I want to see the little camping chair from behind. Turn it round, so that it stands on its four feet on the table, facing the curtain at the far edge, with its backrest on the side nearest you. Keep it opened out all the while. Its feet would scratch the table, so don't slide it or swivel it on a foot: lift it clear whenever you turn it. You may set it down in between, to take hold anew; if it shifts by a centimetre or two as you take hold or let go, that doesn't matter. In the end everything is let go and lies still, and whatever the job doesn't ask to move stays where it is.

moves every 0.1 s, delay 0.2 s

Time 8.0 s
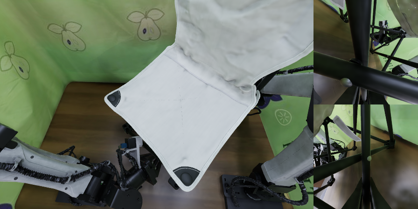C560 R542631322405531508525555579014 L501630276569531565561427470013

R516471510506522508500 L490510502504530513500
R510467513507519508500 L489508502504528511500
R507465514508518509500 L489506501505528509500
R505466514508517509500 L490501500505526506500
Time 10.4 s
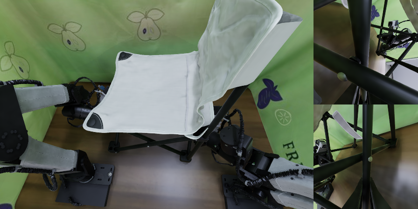C560 R525634302442537573576558530014 L462632307590544497533428439013

R473458508518528511500 L470490526512509493500
R476470508517521512500 L478503525510503494500
R480477509515513513500 L486511525509498495500
R489481511514510512500 L495510521507495495500
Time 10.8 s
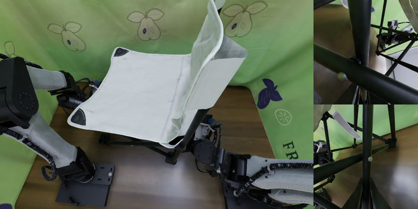C560 R515634299454534582581554523014 L453634312590542487522431431013

R493483512513508511500 L499508521506494495500
R497483511512508510500 L501504518504494494500
R499489510510507508500 L502503515503494494500
R502494508507506505500 L504499513502494494500
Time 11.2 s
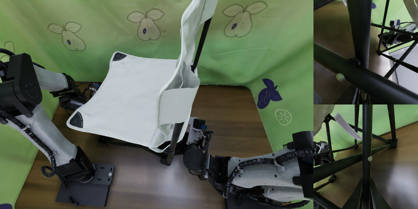C560 R511639299456530585581553523014 L450640313589543487522433429013

R503499507505506502500 L504500512501495494500
R503499506504505501500 L504500511501495494500
R503499506503505500500 L504500511501495494500
R503499506503504500535 L504500511502496495535
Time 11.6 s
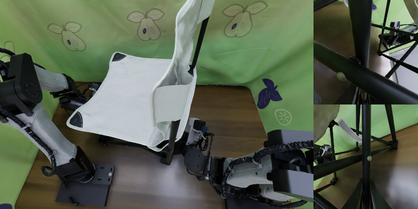C560 R511639300457526586580555524014 L450641314590542488522433429013

R503499506503504499535 L504500511502496495535
R504499506503505499520 L504498509500496495520
R504498506503505500500 L504495505498497496500
R504497506503505500500 L503494503498498497500
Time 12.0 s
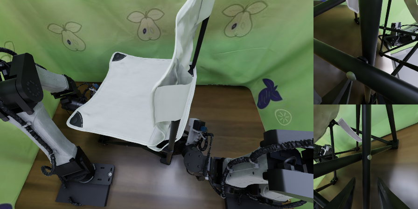C560 R511639299456526586580555524047 L450642316591541491522435428047

R503495506503505501500 L501495502498499498500
R502494504503504501500 L501496500
R501495503502502501500 L501497499
R500497502 L501497497
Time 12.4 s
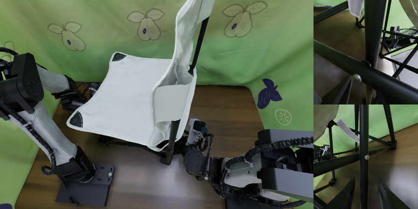C560 R511639300458525587581554523047 L451642317592539494522435428047

L501497497
L500498497
L500499498
hold
